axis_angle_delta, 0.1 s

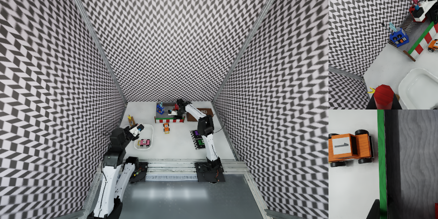R 430 -38 81, -2 46 -89, 100 1 -1, 7. L 213 259 314, 90 -27 -35, -44 -61 -66, 14. Camera -112 59 896, 63 1 -77, 0 -100 -1

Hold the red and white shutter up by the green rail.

right position: 0.0 0.1 -0.2; rotation: 0.43 -0.90 -0.06 1.4; gripper: 0.0
left position: 0.5 2.5 1.5; rotation: -0.80 0.27 0.54 7.8; gripper: 0.0
